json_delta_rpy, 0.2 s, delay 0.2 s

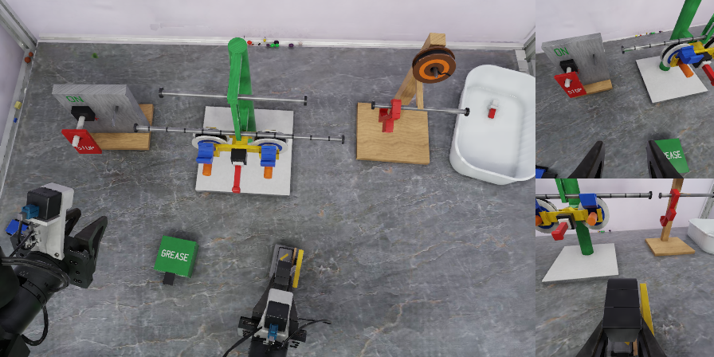R 208 -16 117, 97 -17 -19, -17 -98 0, 22. L 281 272 215, 81 -21 -54, -26 -97 0, 38. Camera 142 2 817, 33 1 -94, 3 -100 0

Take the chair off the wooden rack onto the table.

{"right": {"position": {"x": 0.1, "y": 0.4, "z": 0.4}, "rotation": {"roll": 0.2, "pitch": -0.3, "yaw": 0.2}, "grip": 0.56}, "left": {"grip": 0.42}}
